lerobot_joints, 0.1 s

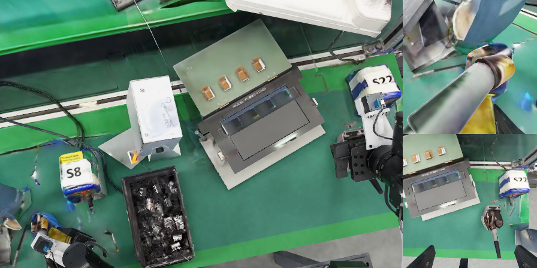R joints -12 77 98 -83 -7 -12, 279 -266 321, 48 2 -88, 3 -100 -1, 95. L joints 27 80 2 44 -21 -12, 215 411 34, 51 67 -53, 78 -62 -4, 61. Camera 186 55 1177, 19 -4 -98, -19 -98 0
{"right_j1.pos": -11.6, "right_j2.pos": 76.9, "right_j3.pos": 98.1, "right_j4.pos": -83.3, "right_j5.pos": -6.8, "right_j6.pos": -11.6, "right_grip.pos": 100, "left_j1.pos": 27.4, "left_j2.pos": 80.5, "left_j3.pos": 1.9, "left_j4.pos": 43.6, "left_j5.pos": -21.0, "left_j6.pos": -12.0, "left_grip.pos": 64}

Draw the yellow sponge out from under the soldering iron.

{"right_j1.pos": -11.6, "right_j2.pos": 76.9, "right_j3.pos": 98.1, "right_j4.pos": -83.3, "right_j5.pos": -6.8, "right_j6.pos": -11.6, "right_grip.pos": 100, "left_j1.pos": 27.6, "left_j2.pos": 80.4, "left_j3.pos": 2.2, "left_j4.pos": 43.4, "left_j5.pos": -20.3, "left_j6.pos": -11.7, "left_grip.pos": 63}
